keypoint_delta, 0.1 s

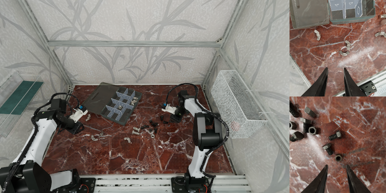R 189 840 497, -26 96 12, 47 2 88, 41. L -370 736 383, 18 93 32, 86 0 -50, 34. Camera 888, 0 77 64, 100 0 0

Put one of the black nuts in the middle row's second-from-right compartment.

R501497499500501499505499507 L500500500500500500500500500
